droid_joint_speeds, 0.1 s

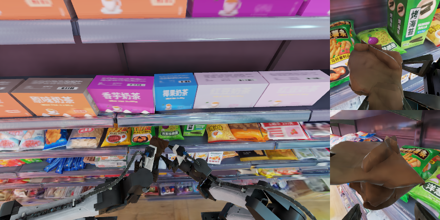R joints 40 77 18 60 -11 1, 269 -43 99, 63 77 2, 77 -63 -2, 63. L joints -72 70 52 -11 -43 -20, 221 10 153, 85 -39 -35, -43 -90 -2, 34. Camera -42 -26 731, 69 -3 -73, -4 -100 0

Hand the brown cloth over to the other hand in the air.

[0.05, 0.12, 0.11, -0.03, 0.07, -0.02, 0.33, 0.00, 0.00, 0.00, 0.00, 0.00, 0.00, 0.69]
